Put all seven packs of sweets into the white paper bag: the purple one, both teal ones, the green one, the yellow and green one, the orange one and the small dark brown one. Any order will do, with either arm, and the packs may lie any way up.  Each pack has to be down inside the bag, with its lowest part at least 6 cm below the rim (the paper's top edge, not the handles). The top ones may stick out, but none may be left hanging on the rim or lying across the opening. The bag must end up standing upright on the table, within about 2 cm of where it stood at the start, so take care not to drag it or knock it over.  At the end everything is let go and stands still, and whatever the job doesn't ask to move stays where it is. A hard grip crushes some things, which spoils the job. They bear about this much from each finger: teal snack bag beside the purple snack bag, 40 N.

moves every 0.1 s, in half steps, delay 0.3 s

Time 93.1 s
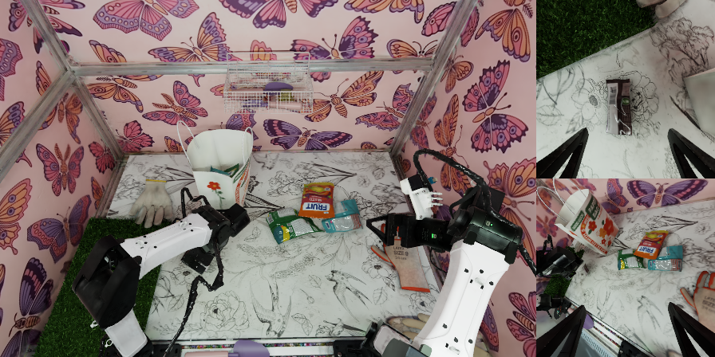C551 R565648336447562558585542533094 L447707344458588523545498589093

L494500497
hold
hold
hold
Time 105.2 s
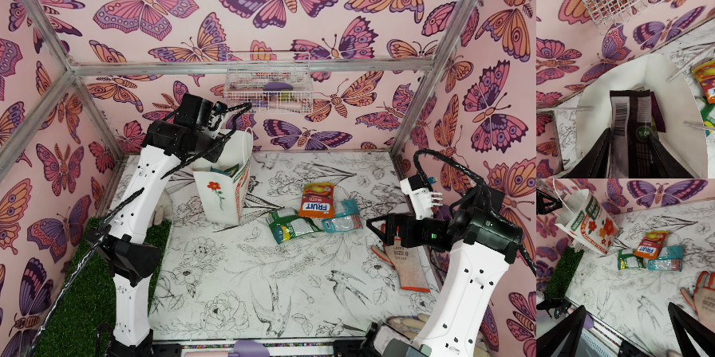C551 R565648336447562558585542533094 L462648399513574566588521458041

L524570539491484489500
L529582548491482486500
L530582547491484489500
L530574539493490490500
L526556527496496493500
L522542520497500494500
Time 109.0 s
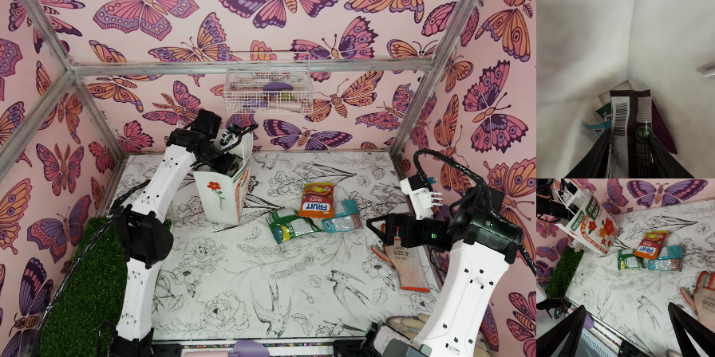C551 R565648336447562558585542533094 L468678407530585544578505438040

L500508497
L499506499
L499504499
hold
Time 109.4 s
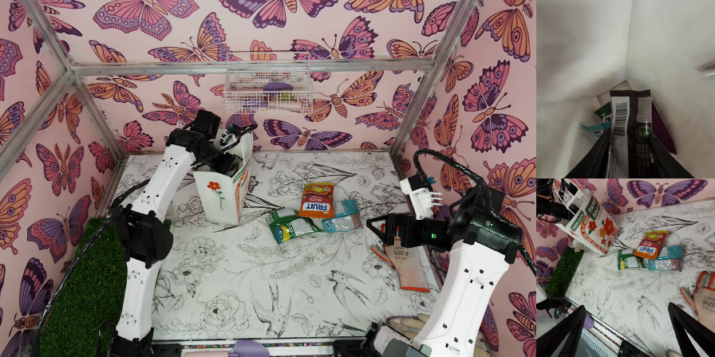C551 R565648336447562558585542533094 L468679407530585543578504438040

hold
L499502499499500501518
L500502500499500501518
L500500500500500503512
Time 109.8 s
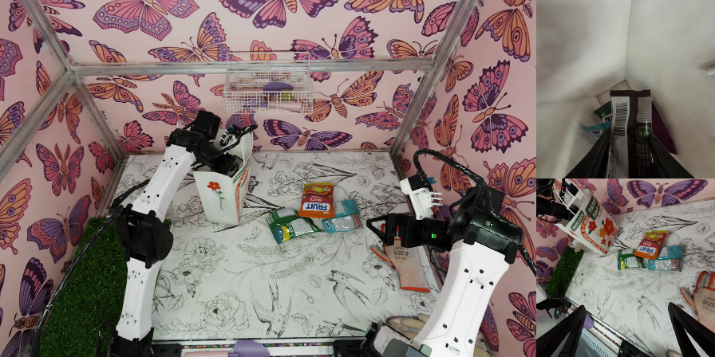C551 R565648336447562558585542533094 L468679407530585543578503438043

hold
L500492503
L500488503
L500486503506496500500
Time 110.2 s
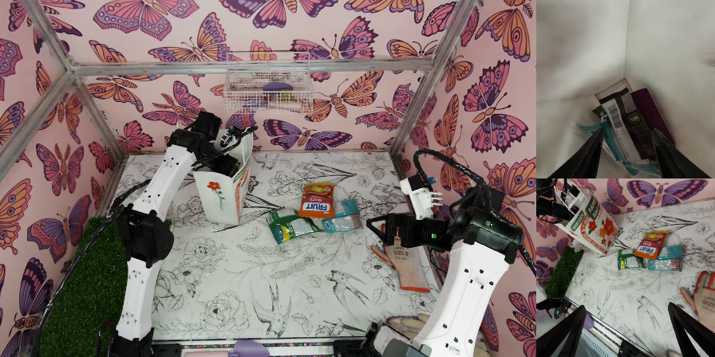C551 R565648336447562558585542533094 L468681407530586541578503438058

L501488501504492501500
L504484501507486501500
L504480501508484500500
L504474501511482500500
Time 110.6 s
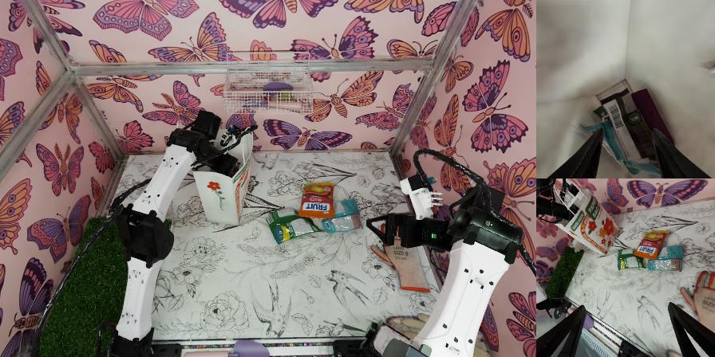C551 R565648336447562558585542533094 L468680407529586543579504438058

L506458500513480498500
L504442498517480497500
L503434500520478496500
L500432497520478496500
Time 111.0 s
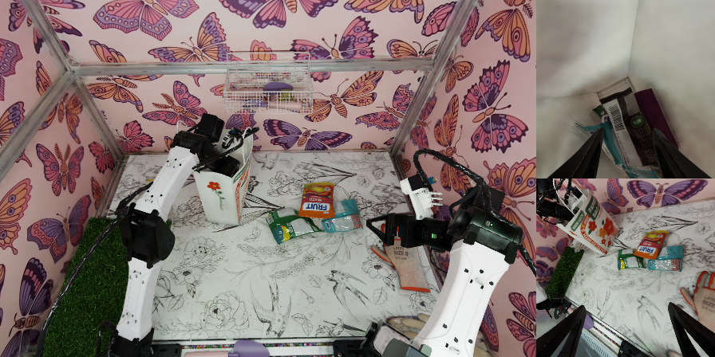C551 R565648336447562558585542533094 L469683407525587543582505443058

L499436499518478495500
L497440500518478495500
L496442499517478497500
L494438497517478497500
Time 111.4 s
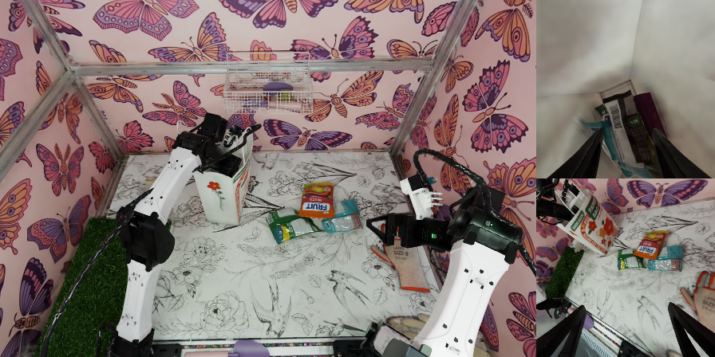C551 R565648336447562558585542533094 L469678407521584549586508450058

L493434496517478497500
L490428496518480495500
L488420495518480495500
L484410491520482496500
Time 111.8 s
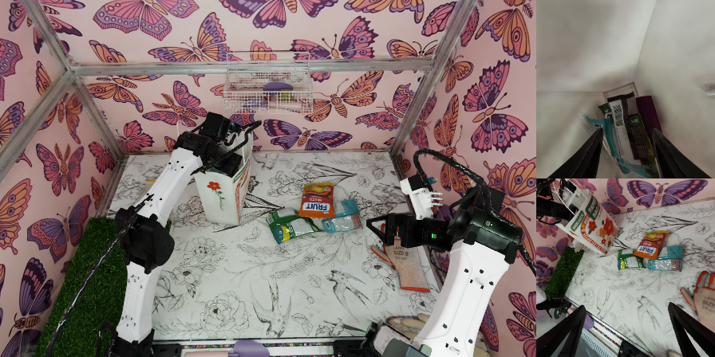C551 R565648336447562558585542533094 L469677407516583553590510457058

L483402486520486496500
L475390474520492499500
L469380463521498501500
L470360447530502503500
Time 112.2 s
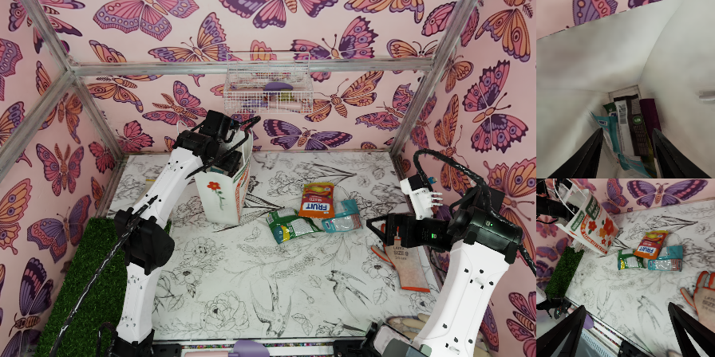C551 R565648336447562558585542533094 L468671407513581557592512462058

L472346436538506506500
L487356423544510511500
L506370423549514512500
L527402430546516515500
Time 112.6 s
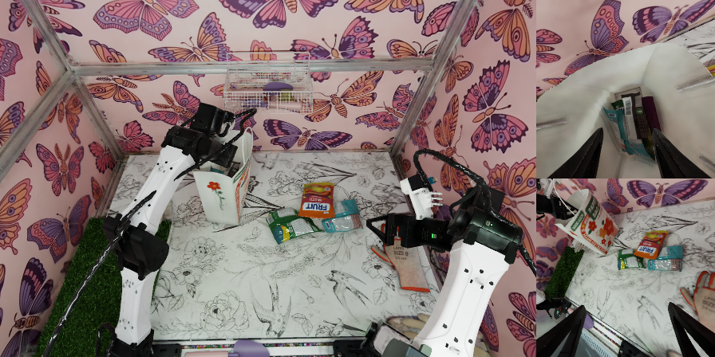C551 R565648336447562558585542533094 L464657402513576563591516462058

L535426439543514515500
L540454445539510517500
L543468445537508518500
L545480446535508519500
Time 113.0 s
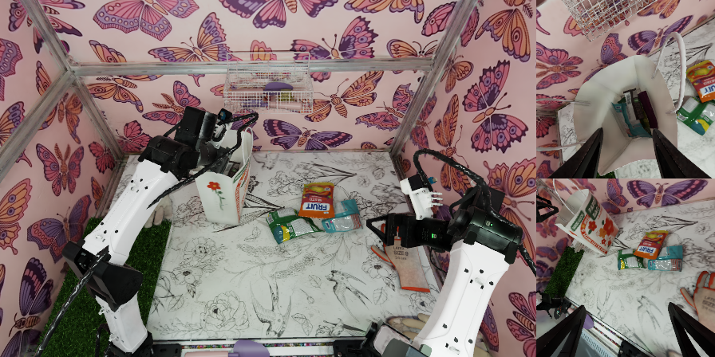C551 R565648336447562558585542533094 L469644386516565575584531456058

L542484449533506517500
L538486453533504514500
L537496458530502514500
L537504460527500515500
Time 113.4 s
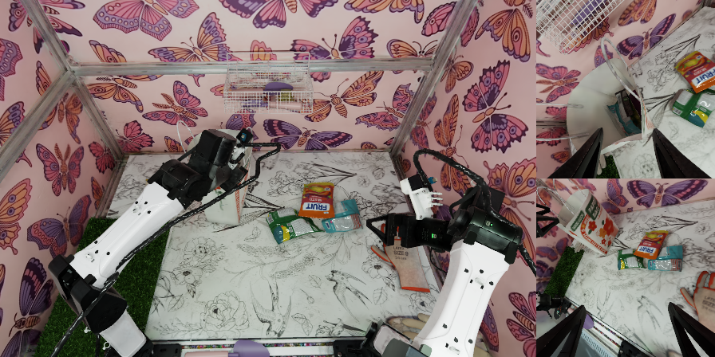C551 R565648336447562558585542533094 L479647376516559579574545451058

L537510463527500515500
L523500475522498509500
L522504477522496509500
L526506478522496509500
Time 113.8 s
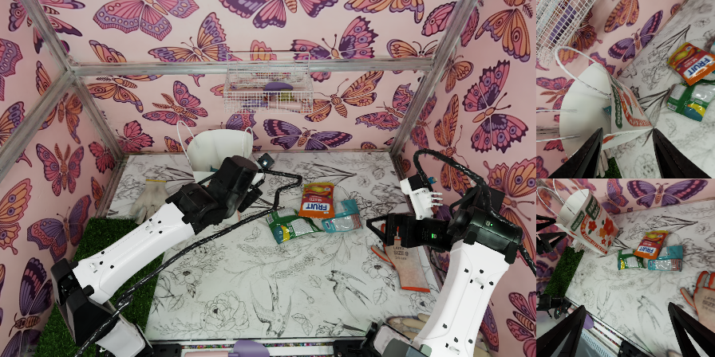C551 R565648336447562558585542533094 L487653369515556582566556450058

L533528473519498515500
L527526476516498512500
L529538483515498514500
L531548485513496515500
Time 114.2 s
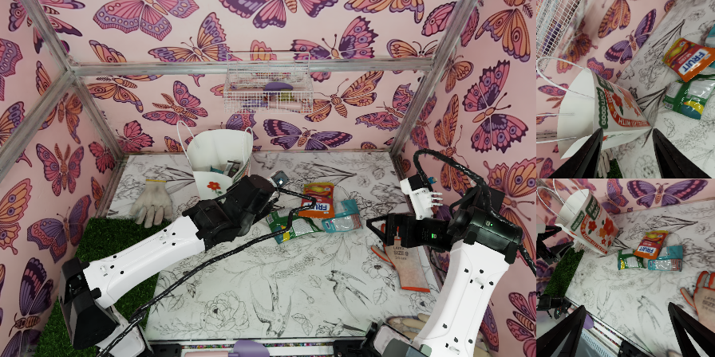C551 R565648336447562558585542533094 L494658362514552584558565451058

L539558482512496519500
L531546485510496515500
L529548483512498517500
L526548486513496515500
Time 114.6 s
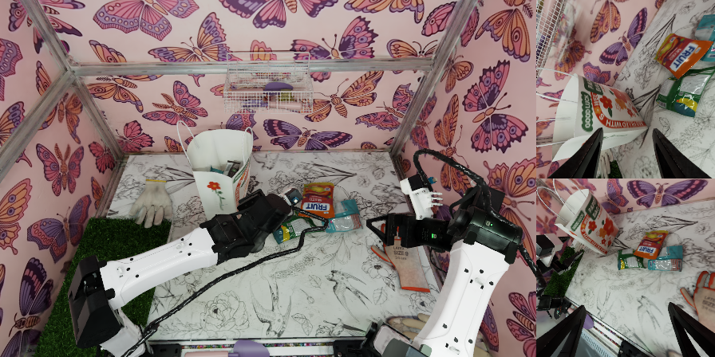C551 R565648336447562558585542533094 L500665359511550586552571451058

L533558485515496519500
L525550488512496517500
L525554485512498517500
L525552488513498518500
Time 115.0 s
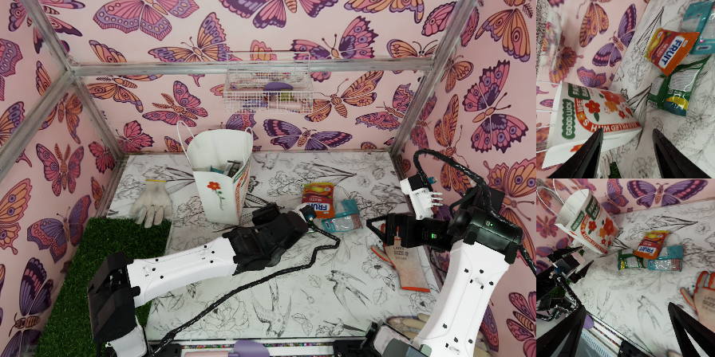C551 R565648336447562558585542533094 L507674356509549587543576452058

L531562488515498519500
L522552491513496518500
L524550492513498518500
L525544496515496519500
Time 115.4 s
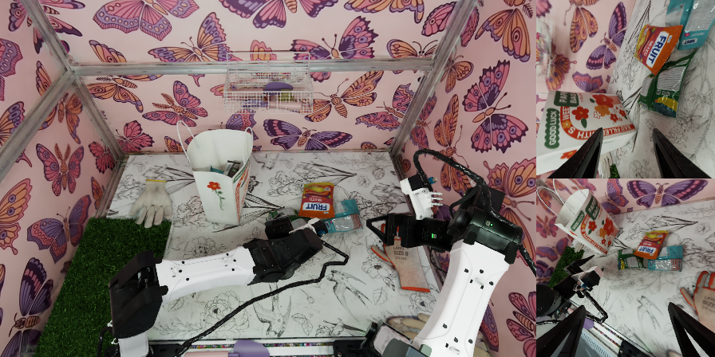C551 R565648336447562558585542533094 L514686353506548587531582452058

L532552497516498521500
L527538498515498516500
L520534502515498516500
L516524509516496515500
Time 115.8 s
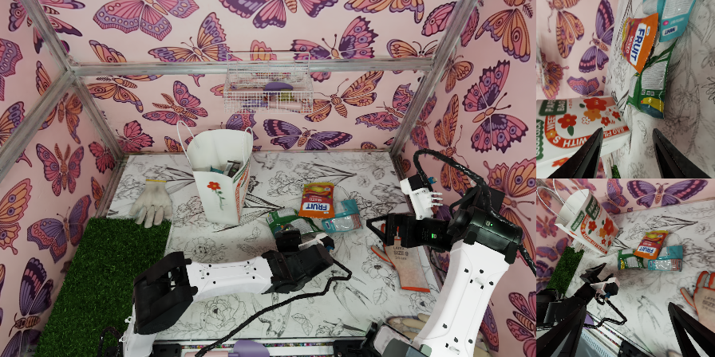C551 R565648336447562558585542533094 L518696352503547588521586454058

L519520512517494514500
L513524509516494515500
L506516505516496512500
L503508506515496511500
